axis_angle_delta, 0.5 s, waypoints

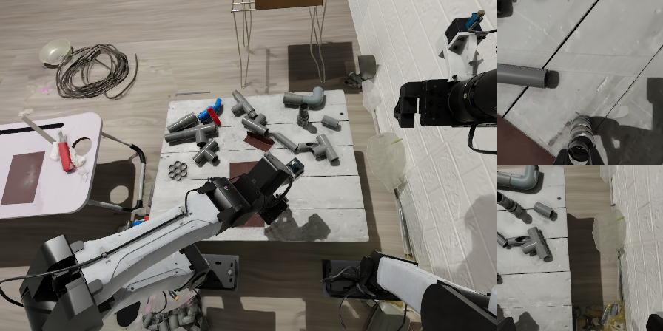R 273 -254 306, 45 1 -89, 0 -100 -1, 95. L 182 6 75, 31 -35 -89, -76 -65 -1, 17. Camera 0 0 700, 39 12 -91, 5 -99 -11

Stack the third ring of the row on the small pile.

right position: 0.0 0.0 0.0
left position: 0.1 -0.5 0.2; rotation: -0.93 -0.37 -0.02 1.6; gripper: 1.4
